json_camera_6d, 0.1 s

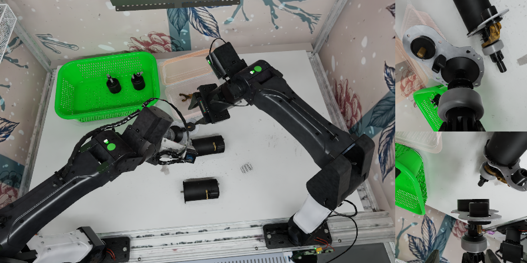R -7 -48 715, -60 32 73, 38 92 -9, 42. L -100 15 703, 15 -16 98, -33 92 20, 25. Camera 847, -1 -45 -89
{"right": {"position": [-0.007, -0.048, 0.715], "rotation": [0.706, -0.222, 0.672, 0.377, 0.921, -0.092], "gripper": 0.042}, "left": {"position": [-0.100, 0.015, 0.703], "rotation": [0.933, 0.348, -0.092, -0.325, 0.925, 0.199], "gripper": 0.025}}

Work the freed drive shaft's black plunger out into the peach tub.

{"right": {"position": [-0.015, -0.037, 0.716], "rotation": [0.661, -0.201, 0.723, 0.369, 0.926, -0.081], "gripper": 0.042}, "left": {"position": [-0.100, 0.015, 0.703], "rotation": [0.933, 0.348, -0.093, -0.325, 0.925, 0.199], "gripper": 0.000}}
